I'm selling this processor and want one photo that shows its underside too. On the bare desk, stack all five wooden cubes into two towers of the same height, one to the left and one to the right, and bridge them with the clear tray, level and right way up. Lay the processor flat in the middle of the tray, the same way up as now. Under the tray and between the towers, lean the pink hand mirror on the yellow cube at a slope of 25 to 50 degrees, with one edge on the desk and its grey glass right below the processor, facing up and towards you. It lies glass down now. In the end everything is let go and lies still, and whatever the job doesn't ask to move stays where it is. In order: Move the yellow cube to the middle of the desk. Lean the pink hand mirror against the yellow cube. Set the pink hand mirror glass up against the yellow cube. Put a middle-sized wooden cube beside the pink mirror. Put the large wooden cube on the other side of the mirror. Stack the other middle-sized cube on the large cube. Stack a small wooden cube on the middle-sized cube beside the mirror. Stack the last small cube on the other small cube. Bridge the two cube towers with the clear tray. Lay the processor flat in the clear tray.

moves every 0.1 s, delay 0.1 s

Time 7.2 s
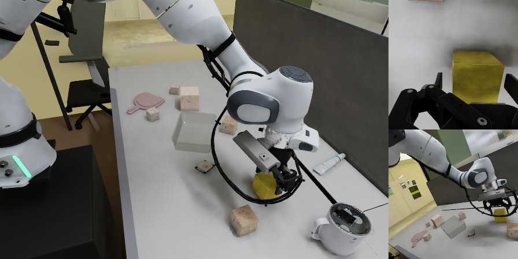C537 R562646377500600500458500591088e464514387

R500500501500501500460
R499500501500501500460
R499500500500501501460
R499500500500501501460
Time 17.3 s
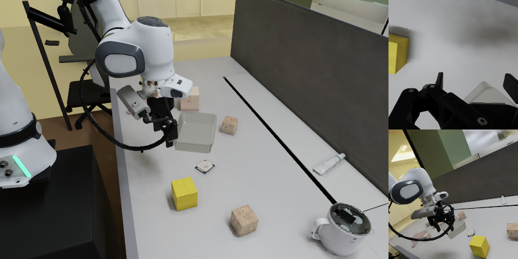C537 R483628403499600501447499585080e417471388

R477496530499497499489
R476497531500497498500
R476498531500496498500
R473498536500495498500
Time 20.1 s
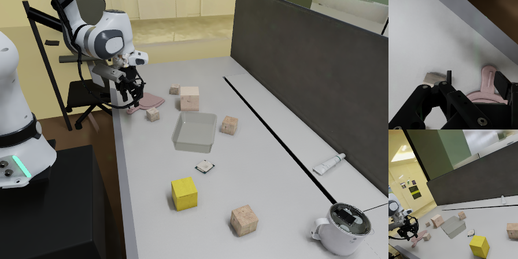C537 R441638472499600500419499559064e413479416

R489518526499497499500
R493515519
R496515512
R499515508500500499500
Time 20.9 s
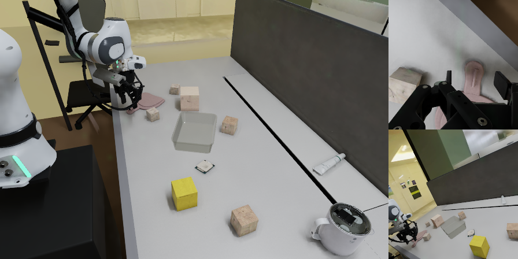C537 R437646480498600501417498555064e415485426

R499512504
R499511504500500498500
R501508502
R502506501
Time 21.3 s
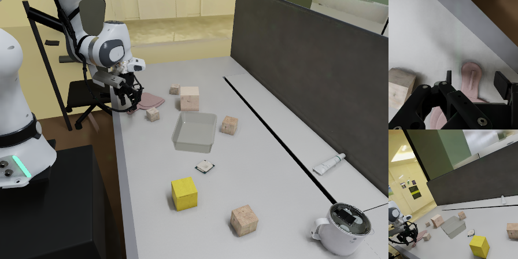C537 R436649482499600500416499555064e415488428

R502503500
R502502499
R502501499
R502501499
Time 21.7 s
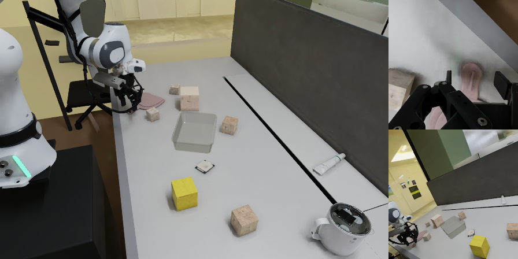C537 R436650482499600501416499555064e415488429

hold
hold
hold
hold
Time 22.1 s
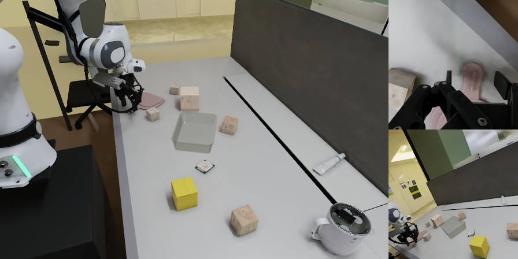C537 R436650482500600500416500555064e415489430

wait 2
R500503501
R500507502500499501500
R500510504
R500512505
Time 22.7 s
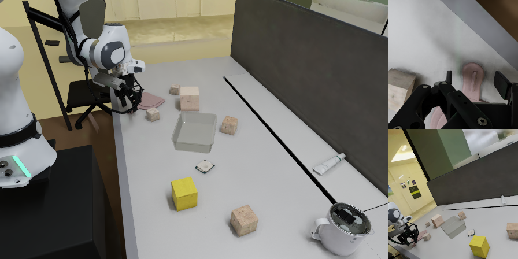C537 R436651482500600500417500555064e415489430

R500510504
R499507503
R499503503
R499501502
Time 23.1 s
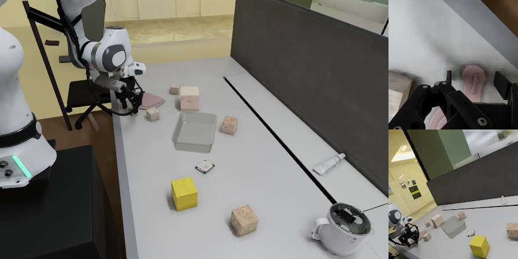C537 R436654482500600500417500555064e416491432

R499500502
hold
R499500501500499500460
R499500501500499500460
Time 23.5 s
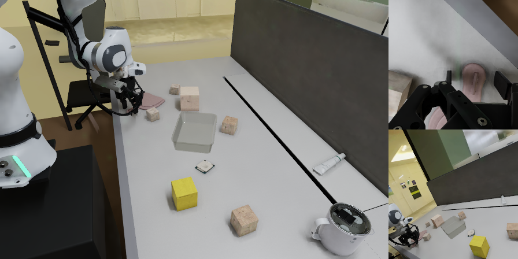C537 R436654483500600500416500555063e416491432

R499500501500499500460
R499500500500499500460
R499500500500499500460
R500500500500499500466
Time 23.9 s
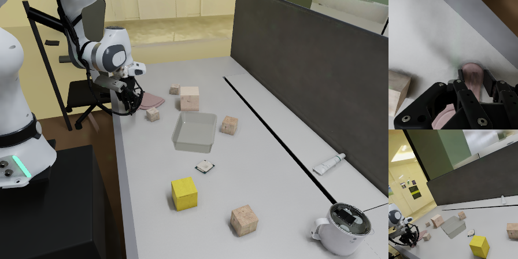C537 R436654483500600500416500555034e416491432

R500500500500499500466
R500500500500499500466
hold
hold
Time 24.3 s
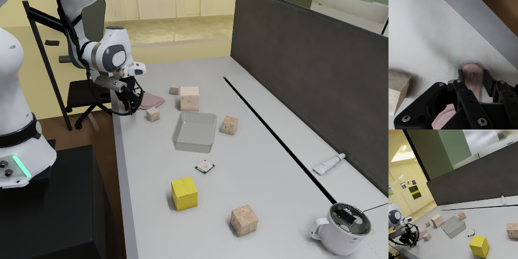C537 R436654483500600500416500554034e416491432

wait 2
R501483497500501501490
R502465495500503501490
R509446482500510504490
R515431466500516506490
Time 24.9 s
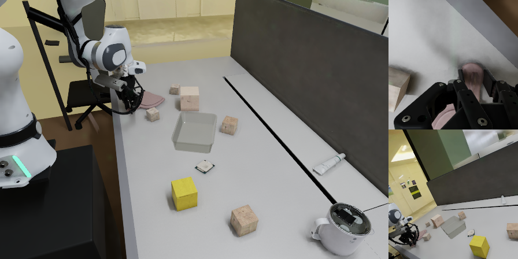C537 R436651484500600501416499555034e416490430

R521429450500522508490
R515446454500517506490
R513452450500518507490
R508462452500518508490
